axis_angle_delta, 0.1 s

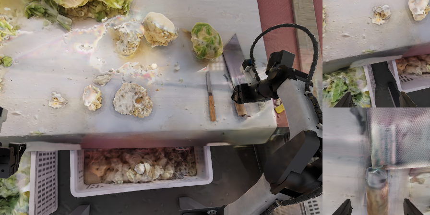R 413 -379 44, 11 2 -99, 10 -99 -1, 63. L 251 313 194, 39 -8 -92, -17 -99 1, 57. Camera 201 39 771, 23 -16 -96, -5 -99 15

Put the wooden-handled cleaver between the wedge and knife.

right position: 0.7 0.2 -2.4; rotation: 0.06 -0.62 0.78 1.2; gripper: 6.2
left rotation: 0.08 0.84 -0.54 0.1; gripper: 5.7
